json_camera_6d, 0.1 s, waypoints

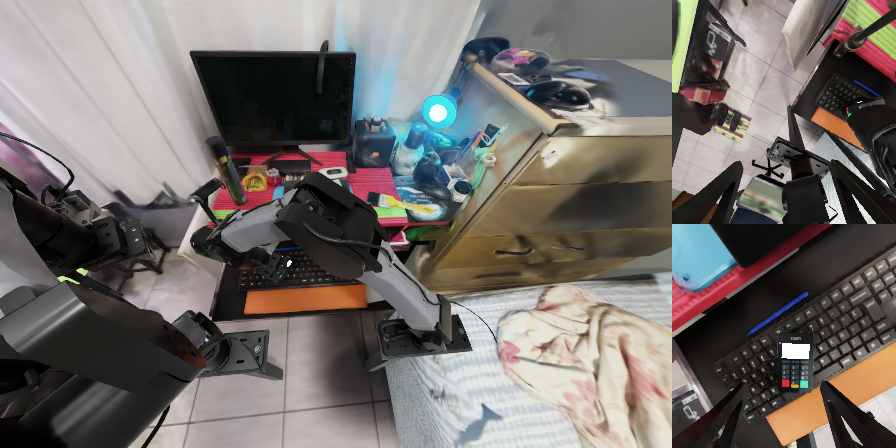R -188 108 645, 11 22 97, 88 43 -20, 79. L -379 76 382, -14 48 86, 82 -43 37, 92. Camera 570, 4 -61 -79
{"right": {"position": [-0.188, 0.108, 0.645], "rotation": [0.462, -0.875, 0.147, 0.880, 0.431, -0.199], "gripper": 0.079}, "left": {"position": [-0.379, 0.076, 0.382], "rotation": [-0.555, -0.760, 0.338, 0.820, -0.435, 0.371], "gripper": 0.092}}

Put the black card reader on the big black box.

{"right": {"position": [-0.172, 0.112, 0.648], "rotation": [0.442, -0.890, 0.111, 0.880, 0.406, -0.244], "gripper": 0.080}, "left": {"position": [-0.380, 0.075, 0.382], "rotation": [-0.557, -0.756, 0.343, 0.821, -0.437, 0.368], "gripper": 0.092}}
